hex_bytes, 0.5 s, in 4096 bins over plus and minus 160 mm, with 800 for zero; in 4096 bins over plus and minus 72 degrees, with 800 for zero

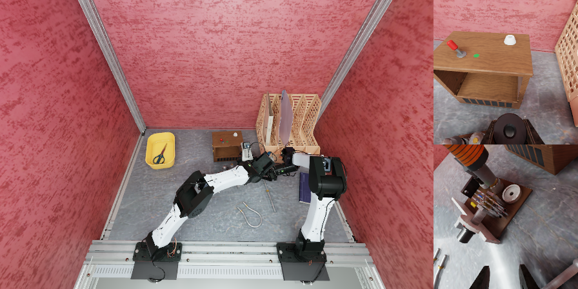R 244 850 481, -82 56 3, 37 49 79, 30. L 138 740 527, -17 44 88, 98 -1 20, 28. Camera 891, 1 77 63, 100 -1 0

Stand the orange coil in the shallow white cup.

800800800800800800ABF6327C08CE8187EE826C47
